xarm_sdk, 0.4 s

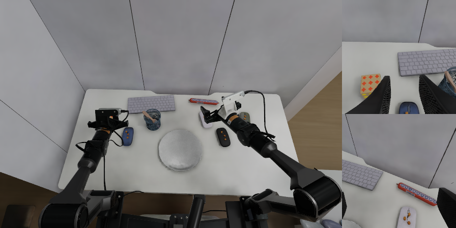R 373 -131 291, 82 41 -41, 46 -89 3, 100. L 339 308 245, 88 0 -47, 2 -100 4, 31. Camera -109 46 1029, 50 1 -86, 2 -100 0
right.set_servo_cartesian([372.8, -130.9, 291.2, 176.1, -65.6, 30.9])
right.set_gripper_position(850)
left.set_servo_cartesian([339.1, 308.3, 245.3, 175.5, -61.7, 5.3])
left.set_gripper_position(260)

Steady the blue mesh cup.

right.set_servo_cartesian([395.2, -80.2, 266.6, 177.9, -68.3, 33.5])
left.set_servo_cartesian([371.9, 298.4, 223.5, 164.4, -63.6, 13.7])
left.set_gripper_position(254)
